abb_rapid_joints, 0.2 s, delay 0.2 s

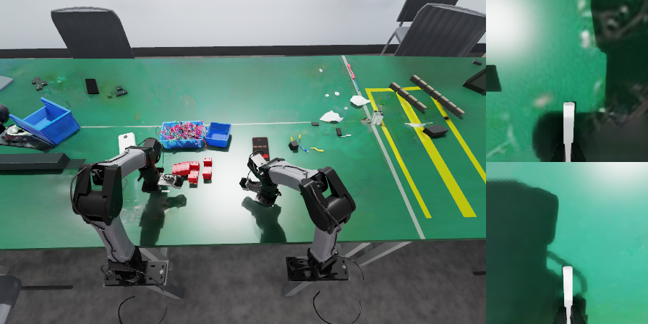R joints 32 103 60 -48 1 -29, 251 -153 14, -1 -2 -100, 87 -49 0, 5. L joints -6 108 66 -50 1 86, 313 279 14, -3 1 -100, -100 4 3, 6. Camera -164 -46 989, 52 -2 -85, -3 -100 0
T_ROB_R: MoveAbsJ [32.0,102.8,60.3,-47.7,1.3,-29.2], vmax, fine, tool0;
T_ROB_R: g_MoveTo 4.9;
T_ROB_L: MoveAbsJ [-6.2,107.6,66.2,-49.7,0.6,85.7], vmax, fine, tool0;
T_ROB_L: g_MoveTo 6.1;

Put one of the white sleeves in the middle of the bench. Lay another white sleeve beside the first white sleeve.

T_ROB_R: MoveAbsJ [45.8,107.6,75.3,-52.0,0.5,25.5], vmax, fine, tool0;
T_ROB_R: g_MoveTo 2.0;
T_ROB_L: MoveAbsJ [-6.0,98.8,63.6,-48.7,0.8,41.9], vmax, fine, tool0;
T_ROB_L: g_MoveTo 2.9;
